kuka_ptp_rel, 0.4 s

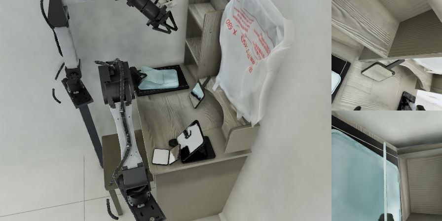R joints 72 135 83 20 52 -47, 297 175 59, 91 24 -33, 38 -18 91, 2. L joints -20 93 95 -46 15 -44, 405 115 295, 57 -48 -67, 8 -77 63, 47. Camera -105 -642 832, 36 56 -75, 84 -54 0

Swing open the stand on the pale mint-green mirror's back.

R: PTP_REL {A1 -2.54, A2 -4.86, A3 2.23, A4 -12.60, A5 -8.26, A6 10.11}
R: GRIP(0.0)
L: GRIP(48.0)
